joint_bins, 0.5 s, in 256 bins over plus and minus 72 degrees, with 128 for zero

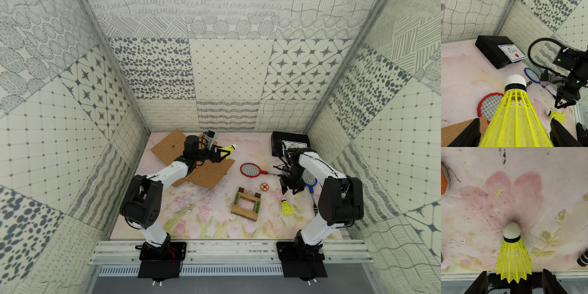R joints 2 98 72 -79 -1 2, 240 -296 89, -28 1 -96, -2 -100 0, 51. L joints -20 98 63 19 48 -18, 401 25 225, 34 -92 -19, -77 -39 51, 64. Camera -94 53 859, 63 0 -77, 0 -100 0

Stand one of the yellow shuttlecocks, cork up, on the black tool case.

130 133 113 148 128 126 139 128 128 128 128 128 128 163
